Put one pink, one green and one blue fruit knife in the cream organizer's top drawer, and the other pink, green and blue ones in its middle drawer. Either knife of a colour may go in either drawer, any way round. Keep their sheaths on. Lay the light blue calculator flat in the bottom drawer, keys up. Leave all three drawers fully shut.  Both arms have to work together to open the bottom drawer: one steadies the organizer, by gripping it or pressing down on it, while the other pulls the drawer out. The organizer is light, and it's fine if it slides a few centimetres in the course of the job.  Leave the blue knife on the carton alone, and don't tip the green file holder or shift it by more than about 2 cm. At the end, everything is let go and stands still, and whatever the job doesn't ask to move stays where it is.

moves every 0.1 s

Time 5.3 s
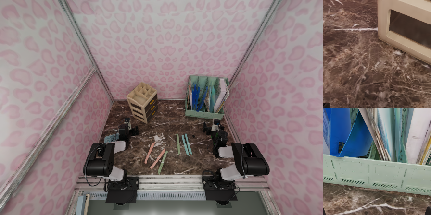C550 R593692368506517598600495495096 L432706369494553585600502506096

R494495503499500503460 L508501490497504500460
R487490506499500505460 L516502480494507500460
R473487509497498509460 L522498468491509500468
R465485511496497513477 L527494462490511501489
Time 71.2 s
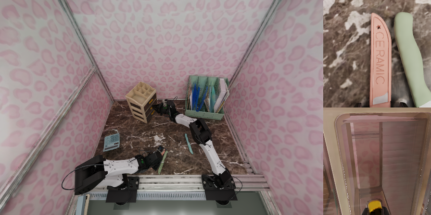C550 R476688408415518550515598490013 L489720309531586541579500439038

R496502494501497500488 L516499514500503497500
R496502495501498500488 L517501514501503496500
R502498492502497501490 L508507505500504499500
R507494488503496501490 L499512497499503501500
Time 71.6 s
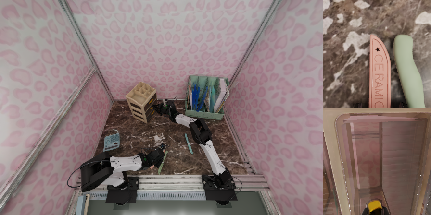C550 R477688408415517550514599491013 L492720313532585542579499439038

R519494481503496501490 L495510496499502501462
R529493474502495500490 L492510496499501502462
R534493469502495500490 L492508496499501502482
R535493468502494500490 L493505496499501502482
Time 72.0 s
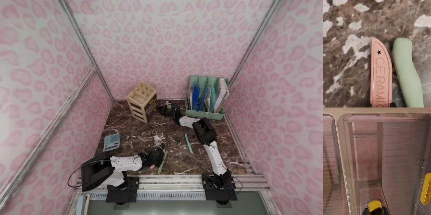C550 R486689403416516551514599492013 L493720313533584542579500439019

R525493474502494500490 L493505496499501502482
R525493474502494500490 L494497497
R527493473502494500490 L496490497
R521493475502494500490 L496490498
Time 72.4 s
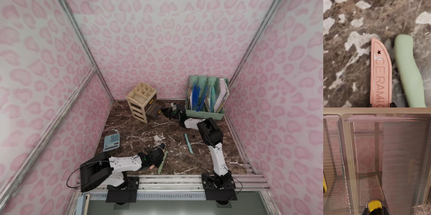C550 R495689398416516551514599492013 L492720313532585542579500439019

R517493478502494500490 L498477499
R514493480502495500490 L497467498500501500490
R512493481502495500490 L496470497
R508493482502495500490 L495477497
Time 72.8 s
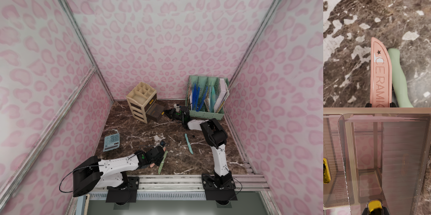C550 R501689394415516551514599492013 L493709313535583543579499439019

R505492485502494500490 L492489495498501503490
R503493486501495500490 L492497495498501504490
R501492487501495500490 L495497497
R498496489500495500522 L497501498
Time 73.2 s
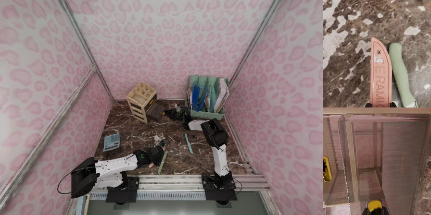C550 R502689394415516551514599492013 L492708312532585542579500439019

R497500492498496499522 L497505498499501501490
R497500492498497499518 L498504499
R498498494 L498504499
R502493492502497500500 L498504499
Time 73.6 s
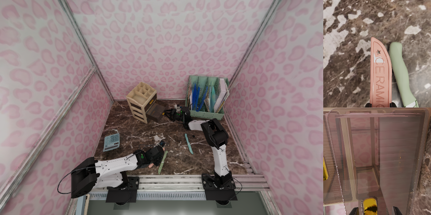C550 R502690393415518549515598490033 L491708312532585542579500439018

R507488490504496501500 L498504499
R516488484504496501500 L498504499
R523487479504497501500 L498504498
R518480470504502501500 L499504498
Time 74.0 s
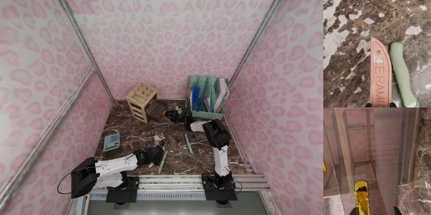C550 R507691388414519548515598488033 L491708313531585542580500440018

R507474463504506501500 L499504498
R510471462504510501500 L499504498
R516470464504511502500 L499504498
R520477476503511502500 L499504498
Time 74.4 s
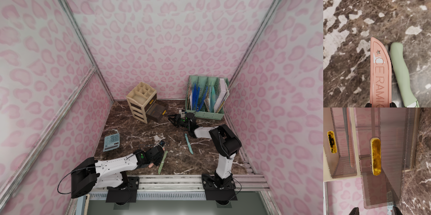C550 R510685376418519554515598488033 L491708312531585542580500439018

R530485485501511501500 L499504498
R536492489499512500500 L499504498
R544497488497512499500 L500502499
R539497492498510499500
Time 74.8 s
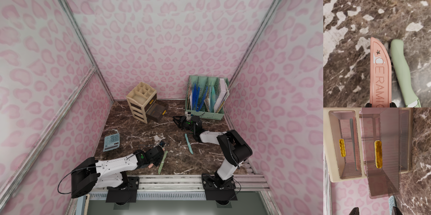C550 R520682372425519563513598486033 L491709312531586541579500439018

R539497490498510498500
R539500486497510498500
R544501482496510498500
R534501487497508498500
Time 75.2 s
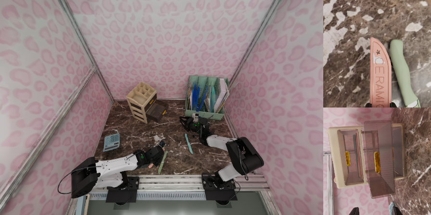C550 R531680370431521569513598484033 L491709312531586541579500439018

R533500485498507498500
R533501481497505498500
R538501477497505497500
R540498478498506498500
